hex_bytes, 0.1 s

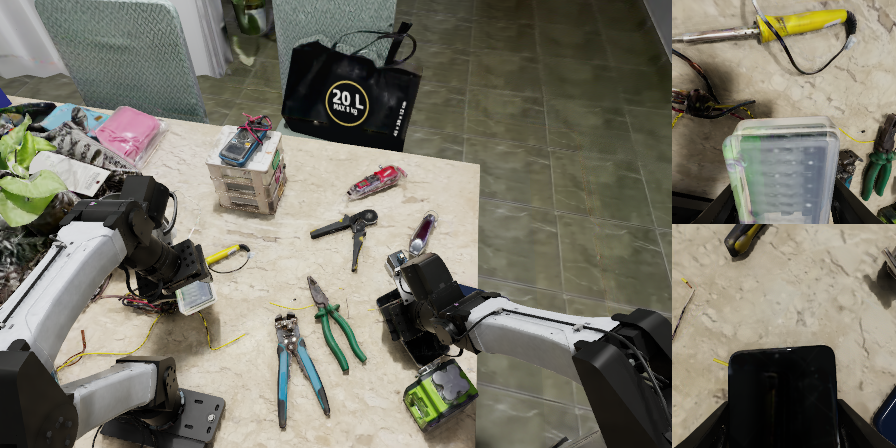R 134 750 352, -21 86 47, 90 -1 43, 75. L -261 660 357, 19 97 14, 90 -23 37, 63. Camera 778, 0 80 60, 100 0 0

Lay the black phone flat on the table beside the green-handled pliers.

7F68018048047F9800A23800800800800800800C1A
